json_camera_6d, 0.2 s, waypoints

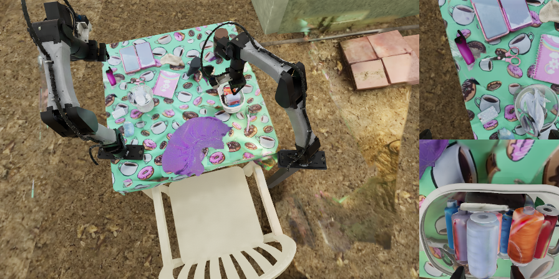R 107 -222 1040, -1 51 86, -23 -84 49, 37. L -427 -308 866, 2 -9 100, 100 1 -2, 93. Camera 997, 0 -36 -93
{"right": {"position": [0.107, -0.222, 1.040], "rotation": [-0.973, 0.192, -0.128, -0.231, -0.841, 0.489], "gripper": 0.037}, "left": {"position": [-0.427, -0.308, 0.866], "rotation": [0.012, -0.995, -0.094, 1.000, 0.014, -0.022], "gripper": 0.093}}

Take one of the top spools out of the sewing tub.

{"right": {"position": [0.110, -0.220, 1.037], "rotation": [-0.972, 0.190, -0.140, -0.235, -0.826, 0.512], "gripper": 0.037}, "left": {"position": [-0.427, -0.308, 0.866], "rotation": [0.012, -0.996, -0.094, 1.000, 0.014, -0.022], "gripper": 0.093}}
